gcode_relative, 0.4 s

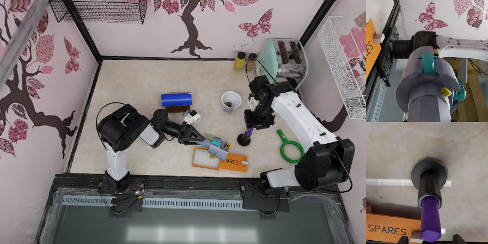R 226 -246 148, -1 0 -100, 3 -100 0, 36. L 165 -30 142, -39 -92 0, -1 0 100, 34. Camera -130 20 875, 46 3 -89, 3 -100 -2

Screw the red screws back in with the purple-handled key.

T1 G91 G1 X-1.1 Y-1.2 Z-19.1 A0.0 B0.0 C-0.5 S36.4
T2 G91 G1 X0.0 Y0.0 Z0.0 A0.0 B0.0 C0.0 S0.0
